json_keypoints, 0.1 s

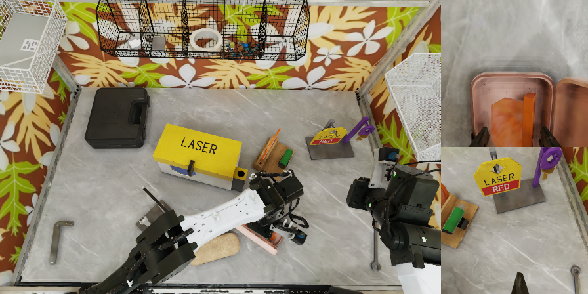R 287 -358 220, 68 -14 -72, -19 -98 1, 0. L 209 -153 28, -16 -21 -96, -83 55 2, 45. Camera 66 -2 834, 46 -1 -89, 1 -100 1
{"right": {"points": [204.5, -341.7, 305.7, 288.5, -348.2, 219.6, 284.7, -367.8, 219.7]}, "left": {"points": [228.2, -127.6, 143.2, 182.0, -134.9, 28.1, 235.8, -170.8, 26.9]}}

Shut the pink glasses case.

{"right": {"points": [204.4, -341.6, 306.1, 288.4, -348.0, 220.0, 284.6, -367.6, 220.1]}, "left": {"points": [228.3, -128.0, 149.3, 178.4, -132.7, 34.3, 239.0, -173.0, 32.7]}}
